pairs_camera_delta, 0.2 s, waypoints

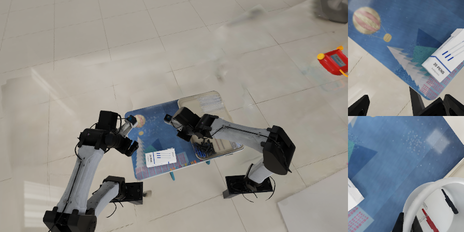R 33 65 892, -32 10 94, 44 -87 24, 10. L -205 117 813, 24 19 95, 83 47 -31, 93. Camera 933, -2 -49 -87

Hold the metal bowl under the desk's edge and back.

R: position x=-4 y=-44 z=+15 rotation rx=+1.2 ry=+0.0 rz=+4.0 grip=-9 | L: position x=+2 y=-12 z=-6 rotation rx=+2.2 ry=+0.9 rz=-0.6 grip=+1
